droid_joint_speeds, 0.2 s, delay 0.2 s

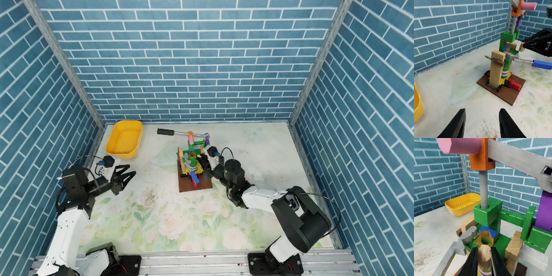R joints 34 90 36 48 -11 0, 357 -26 202, 70 71 -9, 71 -71 -2, 16. L joints 18 55 34 -11 59 26, 288 246 225, 68 -68 -27, -70 -71 1, 40. Camera -126 -45 914, 64 -1 -77, -2 -100 0

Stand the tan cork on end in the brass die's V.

[0.00, 0.00, -0.01, 0.01, 0.00, 0.00, 0.84, 0.00, 0.00, 0.00, 0.00, 0.00, 0.00, 0.55]
